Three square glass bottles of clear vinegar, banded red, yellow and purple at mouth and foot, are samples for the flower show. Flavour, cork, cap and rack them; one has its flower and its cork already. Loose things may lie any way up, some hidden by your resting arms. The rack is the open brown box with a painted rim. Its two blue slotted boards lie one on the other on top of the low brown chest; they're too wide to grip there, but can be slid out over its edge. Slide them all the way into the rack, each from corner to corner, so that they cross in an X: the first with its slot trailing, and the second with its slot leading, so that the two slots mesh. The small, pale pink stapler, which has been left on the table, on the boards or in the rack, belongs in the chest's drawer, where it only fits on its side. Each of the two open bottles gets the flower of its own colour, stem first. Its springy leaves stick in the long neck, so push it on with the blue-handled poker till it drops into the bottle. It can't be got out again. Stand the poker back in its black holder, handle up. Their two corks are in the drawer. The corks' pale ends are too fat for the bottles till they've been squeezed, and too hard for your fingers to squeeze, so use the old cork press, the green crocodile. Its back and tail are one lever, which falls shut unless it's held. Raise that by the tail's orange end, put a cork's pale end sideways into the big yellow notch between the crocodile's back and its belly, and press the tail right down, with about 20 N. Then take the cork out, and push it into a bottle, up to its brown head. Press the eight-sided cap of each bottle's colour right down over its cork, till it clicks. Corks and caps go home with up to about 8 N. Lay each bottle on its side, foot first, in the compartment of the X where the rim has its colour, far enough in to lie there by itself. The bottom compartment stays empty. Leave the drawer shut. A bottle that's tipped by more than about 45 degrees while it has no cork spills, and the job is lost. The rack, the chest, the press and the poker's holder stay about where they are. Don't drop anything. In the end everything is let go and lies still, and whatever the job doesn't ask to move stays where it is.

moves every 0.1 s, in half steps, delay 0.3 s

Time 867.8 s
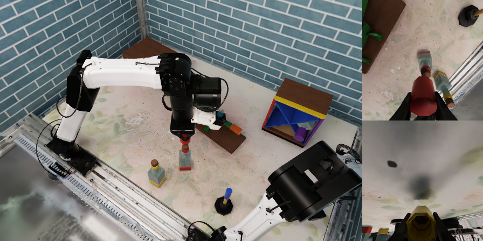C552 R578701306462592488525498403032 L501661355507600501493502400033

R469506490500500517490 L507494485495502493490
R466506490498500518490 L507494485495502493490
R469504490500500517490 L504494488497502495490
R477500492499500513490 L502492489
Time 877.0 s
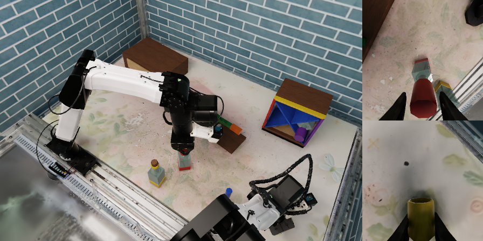C552 R575704305548587513525501403033 L502675354511599499491500400050

R481482487491500509490 L477482502500500510500
R484462492493496507490 L475466506503498510500
R496444501494492502490 L475454506503494510500
R511442512490472497490 L472432520505480497500
R516452516482452496490 L467418533508466487500
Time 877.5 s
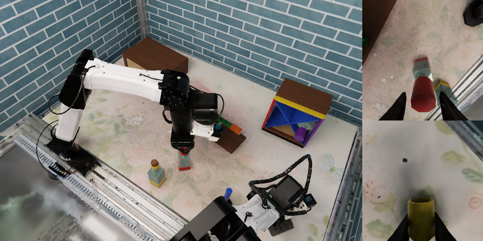C552 R573704304546588512525500403033 L502672354511599499492500400050

R507454517468428496490 L438418564509452479500
R498446518458410496490 L416416592510444469500
R483430524450400492490 L393440615511442467500
R469422525446398487490 L393460623511444467500
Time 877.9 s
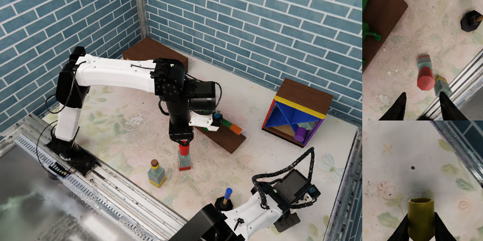C552 R576696305547587514538495407033 L501662356516599502501502400050

R449422524446400482490 L399486621512450469500
R440422516444406476490 L403504618512454472500
R433424513443412472490 L403516618511460475500
R430426513444416469490 L403516618511464475500
